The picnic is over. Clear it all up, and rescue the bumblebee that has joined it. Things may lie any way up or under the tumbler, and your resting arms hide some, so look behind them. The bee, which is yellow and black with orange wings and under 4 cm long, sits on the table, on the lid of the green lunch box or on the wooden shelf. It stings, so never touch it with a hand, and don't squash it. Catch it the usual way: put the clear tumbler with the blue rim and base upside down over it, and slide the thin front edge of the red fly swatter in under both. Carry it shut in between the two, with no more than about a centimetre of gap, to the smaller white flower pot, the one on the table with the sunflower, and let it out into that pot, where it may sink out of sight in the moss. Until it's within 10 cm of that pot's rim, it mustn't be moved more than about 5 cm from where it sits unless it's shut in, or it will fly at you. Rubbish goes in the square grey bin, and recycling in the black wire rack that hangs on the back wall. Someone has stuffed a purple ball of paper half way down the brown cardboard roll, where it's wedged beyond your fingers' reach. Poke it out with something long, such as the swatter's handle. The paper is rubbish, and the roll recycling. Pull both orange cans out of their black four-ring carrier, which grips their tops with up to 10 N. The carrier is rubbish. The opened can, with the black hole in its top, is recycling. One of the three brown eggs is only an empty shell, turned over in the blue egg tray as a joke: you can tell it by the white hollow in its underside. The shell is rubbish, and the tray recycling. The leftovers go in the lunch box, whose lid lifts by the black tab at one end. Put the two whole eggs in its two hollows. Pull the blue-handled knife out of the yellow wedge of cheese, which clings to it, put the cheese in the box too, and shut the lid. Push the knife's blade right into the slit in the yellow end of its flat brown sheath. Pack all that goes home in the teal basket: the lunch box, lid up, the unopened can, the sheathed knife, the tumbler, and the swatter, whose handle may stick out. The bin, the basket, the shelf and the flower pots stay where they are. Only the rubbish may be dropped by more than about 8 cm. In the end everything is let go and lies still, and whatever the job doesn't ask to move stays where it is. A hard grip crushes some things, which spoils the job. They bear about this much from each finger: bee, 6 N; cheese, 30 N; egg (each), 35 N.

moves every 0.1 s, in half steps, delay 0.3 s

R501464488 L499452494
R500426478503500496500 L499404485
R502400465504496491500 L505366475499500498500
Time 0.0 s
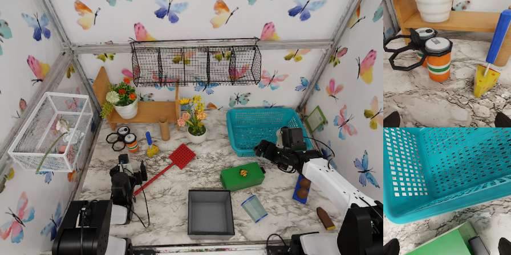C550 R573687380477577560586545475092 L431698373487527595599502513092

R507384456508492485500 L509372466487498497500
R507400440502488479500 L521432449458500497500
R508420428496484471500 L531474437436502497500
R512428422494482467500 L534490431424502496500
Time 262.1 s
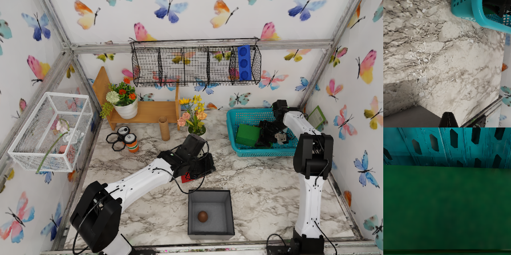C550 R579714418463590522474512404079 L518684358561574529576435504000

R508498498
R506498499
R505498497
R505498497
R505498497
R505498497
R505498497
R505498497
R505498497
R505498497
R505498497
R504498498
R501498497
hold
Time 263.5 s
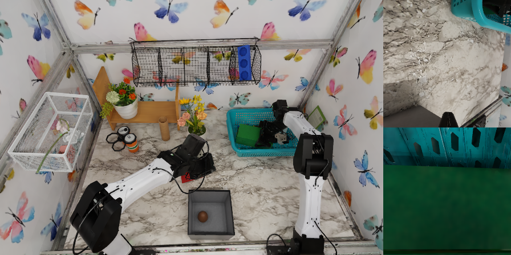C550 R579714418464591522473512404079 L518684358561574529576435504000

hold
hold
R500498500501500502514 L500500500498500501527
R500498500501500502511 L500500500498500501527
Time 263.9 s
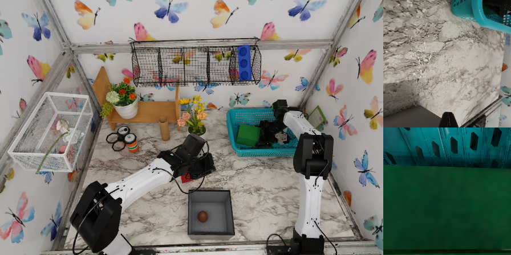C550 R580714418465591521473512404079 L518684358561574529576435504000

R500498500501500502510 L503500501500500500518
R500504496 L504496503
R501506493 L504494503
R503506492 L502494504
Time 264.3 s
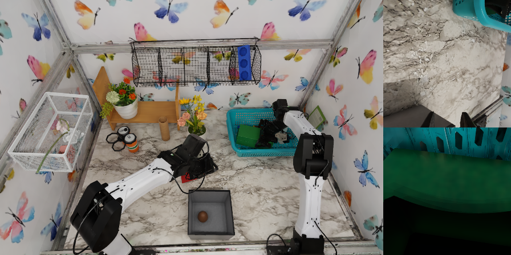C550 R579713418464591523473513405090 L518685358561574528577436504026

R503506492 L474494516501492506500
R503506492 L447494528501486511500
R501506493 L422492540500482518500
R501506493 L427494533502484517500
R500502496 L423490530503484519500
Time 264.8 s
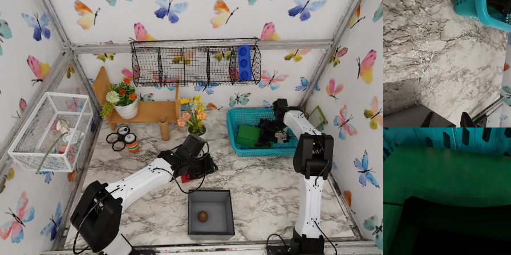C550 R579713419464590523473514405089 L516685359559575528577437506026

L420494528501486520500
L407488534502482521500
L423486529503484519500
L422490524502486521500
